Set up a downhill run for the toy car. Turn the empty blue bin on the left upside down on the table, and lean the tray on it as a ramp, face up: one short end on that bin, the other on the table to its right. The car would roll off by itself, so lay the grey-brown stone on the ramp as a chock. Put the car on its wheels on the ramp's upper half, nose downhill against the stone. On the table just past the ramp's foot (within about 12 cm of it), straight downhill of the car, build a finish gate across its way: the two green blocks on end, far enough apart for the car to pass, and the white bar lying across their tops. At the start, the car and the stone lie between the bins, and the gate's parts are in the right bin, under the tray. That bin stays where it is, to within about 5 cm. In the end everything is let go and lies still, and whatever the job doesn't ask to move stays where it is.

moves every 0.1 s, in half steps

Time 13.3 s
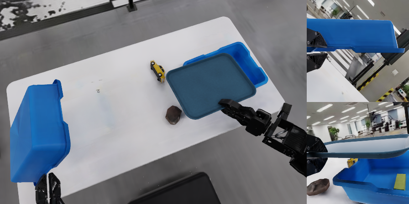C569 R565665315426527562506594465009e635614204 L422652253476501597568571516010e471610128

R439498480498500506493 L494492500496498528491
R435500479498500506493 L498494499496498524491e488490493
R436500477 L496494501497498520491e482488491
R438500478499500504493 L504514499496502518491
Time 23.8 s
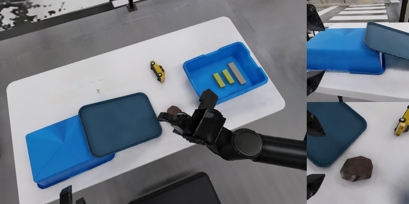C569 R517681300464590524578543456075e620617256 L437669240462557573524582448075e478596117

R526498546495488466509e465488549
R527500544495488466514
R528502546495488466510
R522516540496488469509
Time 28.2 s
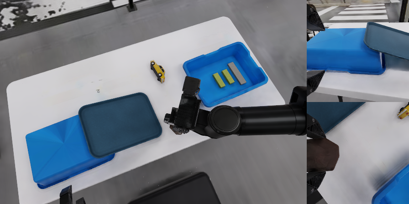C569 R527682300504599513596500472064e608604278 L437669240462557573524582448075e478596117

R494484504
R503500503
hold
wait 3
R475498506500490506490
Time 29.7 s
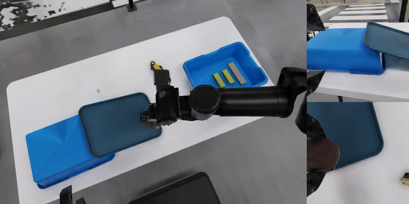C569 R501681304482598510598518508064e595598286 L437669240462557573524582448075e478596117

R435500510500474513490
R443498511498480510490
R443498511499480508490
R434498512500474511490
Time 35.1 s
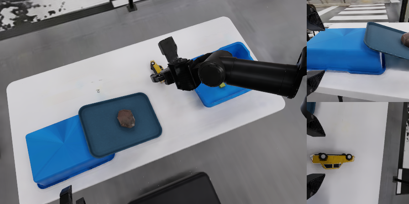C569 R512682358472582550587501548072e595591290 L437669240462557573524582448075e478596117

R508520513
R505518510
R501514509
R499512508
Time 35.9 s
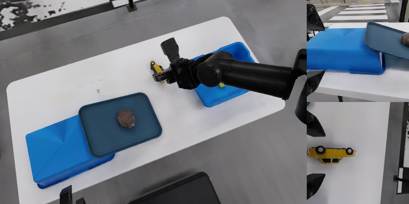C569 R514688361472582550588501548072e592592289 L437669240462557573524582448075e478596117

hold
hold
hold
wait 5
R499518508500504500500
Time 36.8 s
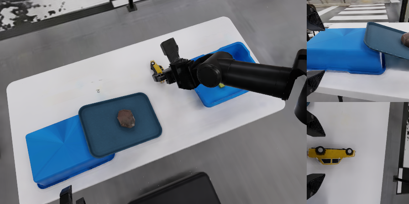C569 R513688362472582550588501548072e591593289 L437669240462557573524582448075e478596117

R499536515500508500500
R498542512501506498494
R498538512501502498494
R497534514500502500492
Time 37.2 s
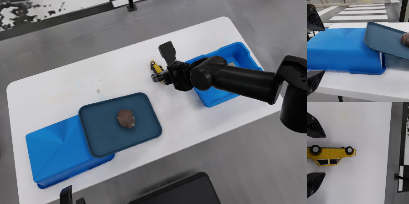C569 R512695364473582551589501546067e584596288 L437669240462557573524582448075e478596117

R498532516500502500494
R500520511501500498460
R505506504501500498460
R504500501500502500460
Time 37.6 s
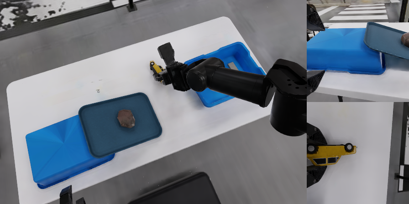C569 R511699366474582551589500545039e580597286 L437669240462557573524582448075e478596117

R502500501498500499462
R502500501498500499462
R502500501500500500462
R500476500
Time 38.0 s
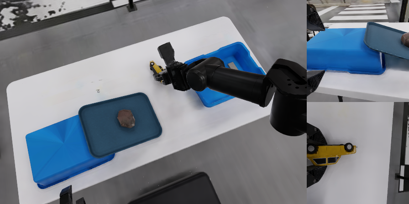C569 R512698365474582551589500545039e581597287 L437669240462557573524582448075e478596117

R501450498
R496424492
R490414480
R488424474
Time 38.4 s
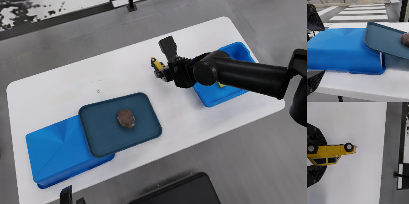C569 R512685363475582551589499545039e590592290 L437669240462557573524582448075e478596117

R487434476e537490503
R492462487e520500499
R493484495
hold
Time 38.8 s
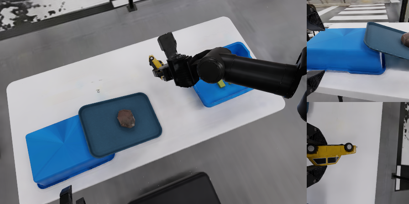C569 R511679360474582551589500545039e594591290 L437669240462557573524582448075e478597118

hold
hold
R494492487492510505490 L514496516500502511500
R486484474483520511490 L525492530503504520500
R476478466480526514490 L540494542505506521500
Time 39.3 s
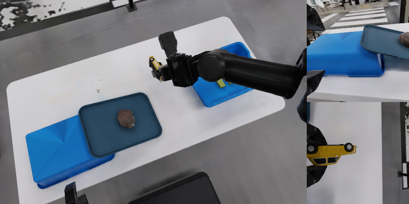C569 R510677356475585547593507536039e595592289 L440668244457552574514584448075e481600119

R474474465479528516490 L541494545506508525500e502536524
R471474462477526517490 L543492547506508525500e496538528
R472476460477526517490 L546494549506510525500
R471474462479528516490 L545494546506508525500
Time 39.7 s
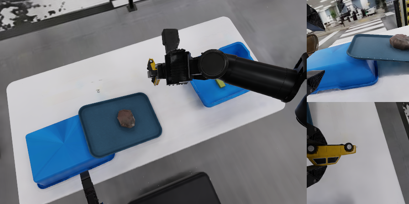C569 R506672349475589538597522514039e595595288 L448665253452540578493587451075e483607125

R470476459477526515490 L543494545505508527500
R468476459477526517490 L543492547505508527500e493542538
R473474463479528518490 L543494547505508527500e481542542
R473476458477528517490 L546492550505512527500
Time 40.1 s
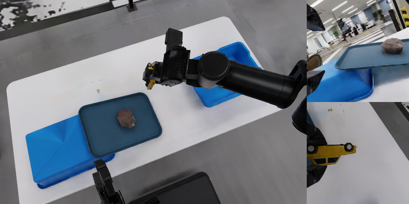C569 R501668341471591529594533489039e596599285 L456663262450527583472585456075e484615133

R471476458477526515490 L544494548503510527500
R470474459479526516490e493532478 L541492547505508527500
R471474458479526518490e494534476 L541494547505508527500e488538551
R471476458476528519490 L539494546505508527500e475538553
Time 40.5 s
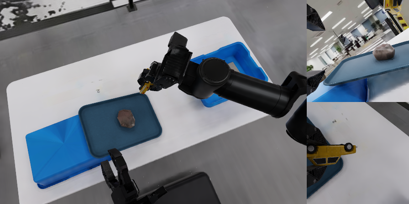C569 R496663333466592520585539465039e595604281 L464661270451514586453579460075e486621141

R473476458477528517490 L544490550506512530500
R471476458477526517490 L544492548504510529500
R471476458477526517490 L541494547505508527500
R473474458477528515490 L539492546505508527500e481528559
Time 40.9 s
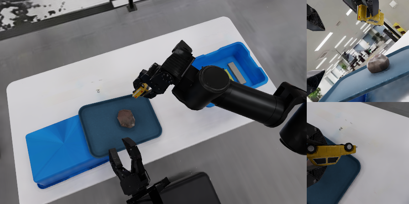C569 R491659325459590513571540443039e593609278 L473659280455501589435568467075e487627151

R471474458477526517490 L539492546504508529500e469528563
R469474457477526517490e491512490 L541490551506510532500
R474476461477526515490e492508493 L541492547505510527500
R482482474488514509490 L521496529503504516500e479512539
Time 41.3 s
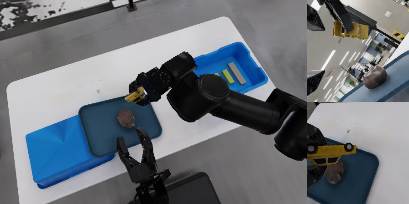C569 R487654318452587507555536425039e591612275 L481657288461490592421555473075e485631162

R483486477488512509490 L515496523502504513500e471512539
R485486477486516510490 L526492528502508518500
R484484475488514510490 L524494528503506516500
R487488483491510507490e501496504 L514498520503502510500e479506535
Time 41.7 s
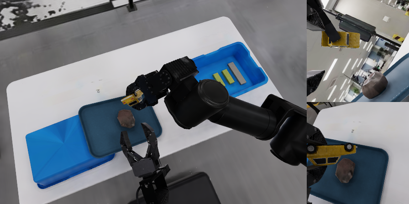C569 R484652313447585504545532417039e589614273 L485656293465485593415547476075e482633168

R488490485492508505490e502490511 L507496515501502509500e471506534
R494490494497508503490 L514494516503504510500
R493492491496508505490 L512496513502502507500
R490492488494508504490 L512498513502502507500e480502525
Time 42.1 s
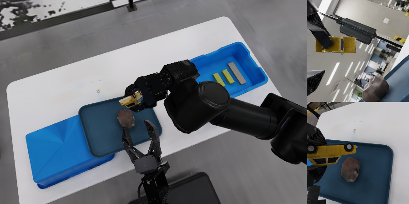C569 R483650311445584504539530413039e589614273 L487656295467482593412543478075e479634173

R490492488494506504490 L509498512501502509500e473502528
R490490488494506504490e499496504 L512494515501506509500
R494494494497506503490e504494508 L509496510
R498496499 L502498505
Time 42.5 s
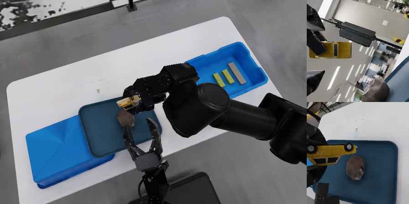C569 R482649309443582504535528411039e589614273 L489656297470480593410539480075e475634176

Le491500512
Le491500512
hold
hold
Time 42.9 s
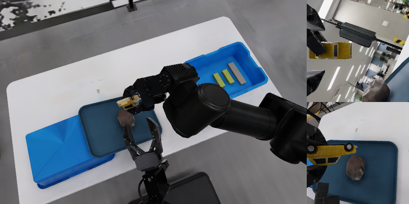C569 R482649309443582504535528411039e589614273 L489655297471480593410539480075e474634177

hold
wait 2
L495496519501498503500
L490492539
L485486552
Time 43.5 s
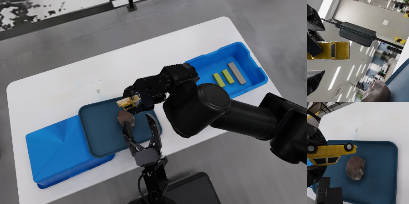C569 R482649309443582504535528411039e589614273 L488655302470480593410538479075e474634181

L485486548e480498548
L491490531e479498541
L499490527503502503496
L498494525
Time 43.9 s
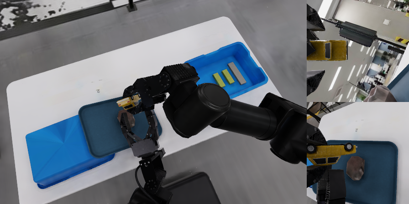C569 R482649309443582504535528411039e589614273 L486653308470479593410538479074e472634187

L493492525
L496494516
L496496511e484496522
L495498513e480494525
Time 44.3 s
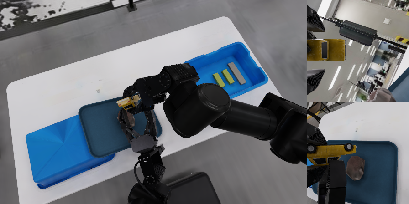C569 R482649309443582504535528411039e589614273 L484653311469479593410538479072e471633190

L498492516
L499494515
L497496514
L498496510
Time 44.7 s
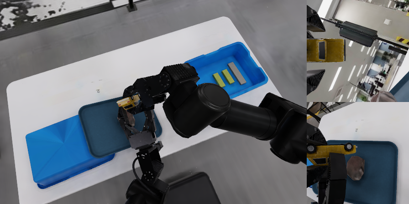C569 R482649309443582504535528411039e589614273 L484652314470479593410538479072e469633193

L501498504500500500460
L501500503500500500460e493498508
L501500503500500500460e493498508
L502498501500500500460
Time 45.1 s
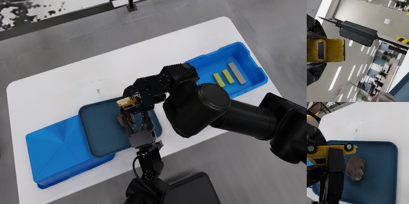C569 R482649310443582504535529411039e589614273 L484652315469479593410538479047e469632194

L502498501500500500460
L502498501500500500460
hold
hold
hold
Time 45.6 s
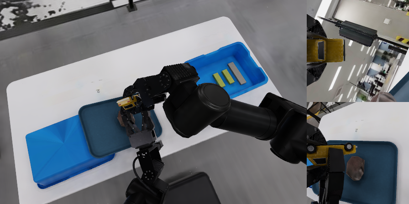C569 R482649310443582504535528411039e589614273 L484652315469479593410538479047e469632194

hold
R498500499500498500521
R498500499500498500521
R500500500498500499518
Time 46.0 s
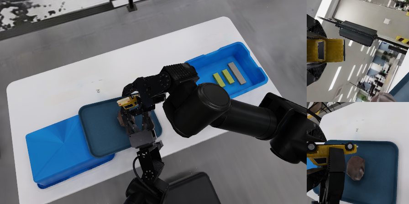C569 R482649309443582504535528411054e589613274 L484652315469479593410538479047e469632194

R502500501500500500507
hold
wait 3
R515478499
R530458498
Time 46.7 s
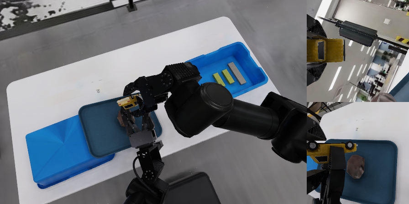C569 R484647309444583503536528411057e590613274 L484652315469479593410538479047e469632194

R539444503
R545442504503498499500
R537452503
R545470510510490495500e551462525 L494502498497504490490e473494499
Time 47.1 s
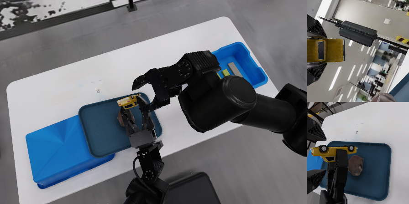C569 R492637309444583503538529412057e597609277 L483652315469480593411539479047e468632194

R561486513516484491500e570454523 L491502497493510478490e457492491
R553490517516488491500 L494496498495510483490
R547504512514484490500 L499494497495510479490
R557518514518476485500 L492502497492512469490
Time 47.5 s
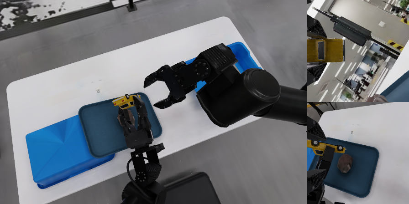C569 R503637312450586507551535421057e609602280 L481652314473490596417553482047e460631192

R544516514512486490500 L493500495494508481490
R542516513514486490500 L496498494494510481490
R553522517519478488500 L491504495491512471490
R541520515512486490500 L491498497494508481490
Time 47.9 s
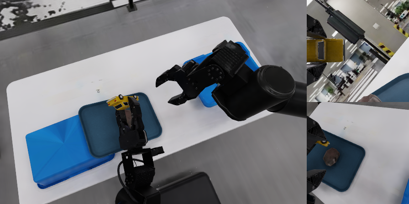C569 R513640316456589511562539432057e618597279 L479653314478498598426565485047e452628188

R542520513512486490496e537472498 L497498497495510479490
R554524515519478488500e549462494 L493504495491514471490
R543516516514486490500 L491498497496508482490
R540516512512486490500 L492494497494508481490
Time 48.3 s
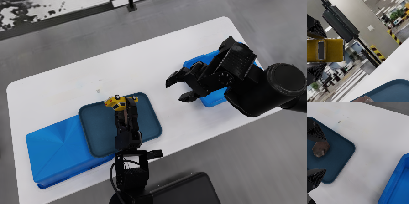C569 R521644318460591515572541445055e626592277 L478654313486506599436576486047e446625185

R553522517520478486500 L491500497491512471490
R543518516514486490500 L488492498496508482490
R542518513512486490500 L492494499496508482490
R553522517517480487500 L491502497491512471490
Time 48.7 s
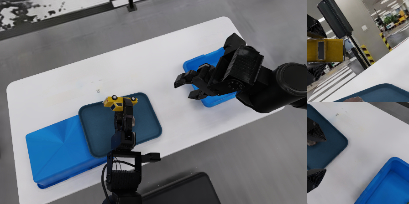C569 R530648321465591521582541460054e632588275 L476654313495514599450585486047e439621182

R543518516512488490500 L486496497494508481490
R542518513512486490495 L490492498496508482490
R553522517520478486495 L492500497491512471490
R543518516512486490500 L485496499494508481490
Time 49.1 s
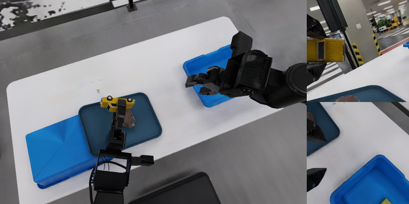C569 R540651325470591528589537475051e638583272 L473655312504519598464592484047e432616180

R541520510512486490500 L488492498494508481490
R553522517519480488500 L491500497489510471490
R545518512512486490500 L485494501495506483490
R545520512510486489500 L487494500493506483490
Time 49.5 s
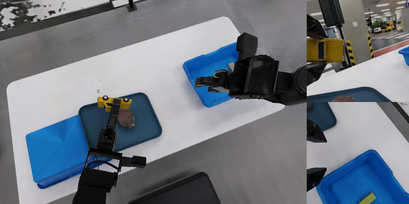C569 R548655328473590534594533489050e642579270 L472655311513523596478595480047e428612178

R553524517517478487500 L489504494485508471490
R544518514512488490500 L483494500492504482490
R541520510510488491495 L485494501491504484490
R549524518517480487495 L488504493482504474490
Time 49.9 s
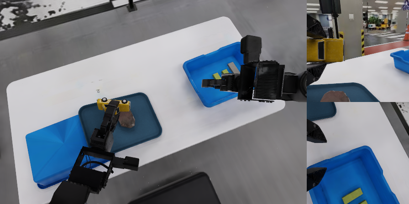C569 R557658332474588541596526505048e645576267 L470656310521531593494595470047e424607177

R565532521518480485500 L476502496475500476490
R557532518515482488500 L481502495472498477490
R554532522513484488500 L483502494471496481490
R549532522513486488500 L481504493469492487490
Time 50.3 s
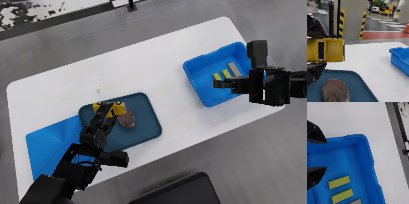C569 R568664337476584548597516521046e648574264 L466659308525547585510586449047e420603177

R543532522512488491500 L485502495469490493490
R539532521509490493500 L489504496467490497490
R537532522507490492500 L493504495467488499490
R535530521507490492500 L495502496468486501490
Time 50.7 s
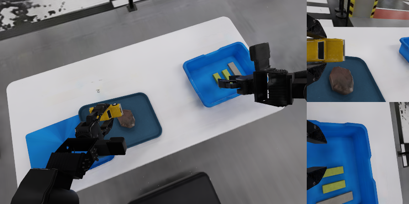C569 R576669342476582552595509529046e649574263 L462662306518568571517569430047e421604182

R530530522506492494500 L497502497468488506490
R526532518506492496500 L498504495468488507490
R519530518506494496500 L497504497467486509490
R517530517506496496500 L499506496469488510490
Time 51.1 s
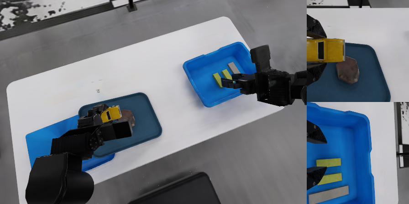C569 R581675346476580555594504535046e648576263 L461664304507584553521551417047e424606194

R513530517505496498500 L499508497469488510490
R515530516503496497500 L493510495466486511490
R510528514 L494508498466486511490
R503528514501498498500e489526500 L492510497468486512490
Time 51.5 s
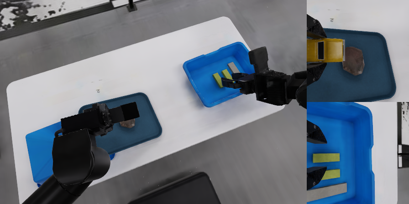C569 R583680350476579556593501537046e646579264 L461667302496595531527531409047e429605210

R500528513e489528500 L491512497468486512490
R498526510502498501500 L489512494466488511490
R498526510 L487510495466486513490
R498526510 L485510495466486513490
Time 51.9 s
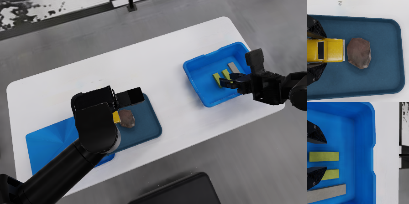C569 R583685352476579557592501539046e644583265 L460670300487599505534509407047e435601224

R497524508 L487528495475490510490
R498518506 L484540496482492508490e523482538
R497514503 L488538491487494506490e513482528
R497512503 L487522502496498505490
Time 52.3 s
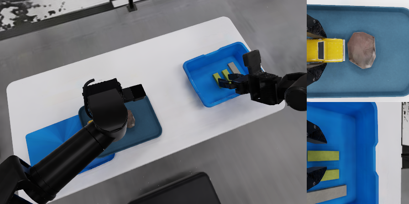C569 R583688353476579557592501538046e642586266 L458676299483598493539501408047e440598232

R495510502 L491522501
R495510502 L496526494
R495508502 L498522495
R497506501 L497516497e499496504
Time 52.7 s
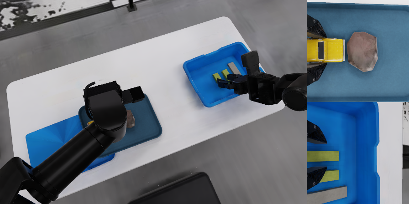C569 R582690354476579557592501538046e641587266 L457681299483598493539500408047e441600232

R497508503 L501514498e500492506
R497512503 L497512501
R495514502 L500514500
R497510503 L501512498
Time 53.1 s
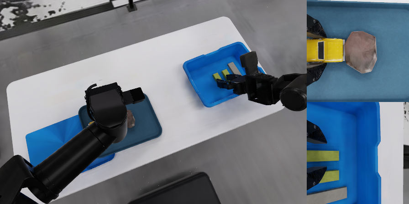C569 R582692354476579557592501538046e640588267 L457683299482598493539501408047e441599232

R496504501 L501508496498500499520
L501502498498500499520
L501502498500500500518
L501502498500500500508
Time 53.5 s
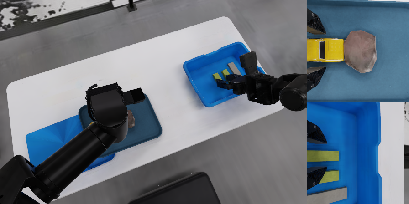C569 R582692354476579557592501538046e640589267 L457683299482598493539501408064e441600233

hold
hold
hold
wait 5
R502516507 L505478504
